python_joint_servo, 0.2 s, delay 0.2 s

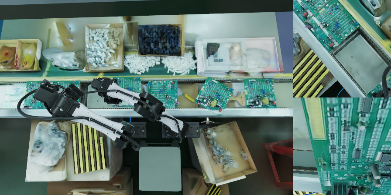R joints 63 131 108 -70 -9 62, 172 240 164, -17 5 -98, 1 -100 -5, 16. L joints 62 77 100 -84 6 12, 145 402 442, 32 39 -86, 76 -65 -2, 92. Camera -11 -2 1234, 19 5 -98, 0 -100 -5
right.servo_j([1.098, 2.281, 1.884, -1.214, -0.159, 1.085])
right.gripper.move(0.016)
left.servo_j([1.091, 1.349, 1.754, -1.463, 0.112, 0.212])
left.gripper.move(0.092)

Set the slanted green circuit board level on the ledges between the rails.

right.servo_j([1.091, 2.332, 1.851, -1.179, -0.148, 1.109])
right.gripper.move(0.000)
